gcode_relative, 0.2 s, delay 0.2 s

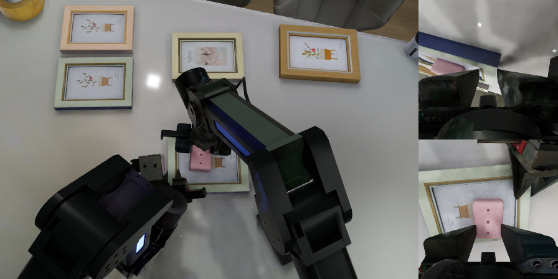R 431 -23 34, 2 7 -100, 2 100 7, 35. L 379 37 16, 77 -13 -62, -6 96 -28, 25. Camera 153 -13 846, 35 -3 -94, 2 -100 4

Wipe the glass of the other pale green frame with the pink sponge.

T1 G91 G1 X0.5 Y-1.2 Z1.2 A-0.1 B0.2 C-0.1 S23.9
T2 G91 G1 X0.0 Y0.0 Z0.0 A0.0 B0.0 C0.0 S0.0
